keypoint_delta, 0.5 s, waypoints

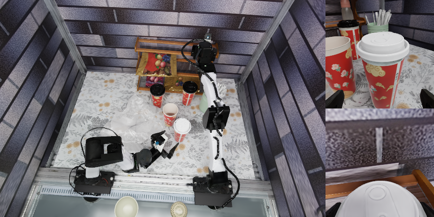R 260 688 841, 25 24 94, 97 -1 -26, 90. L 58 864 351, 71 3 71, 71 1 -71, 94. Camera 1002, 2 85 53, 100 -2 0

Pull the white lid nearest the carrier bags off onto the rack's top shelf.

R501496498494496502504497499 L500500500503500496497500503
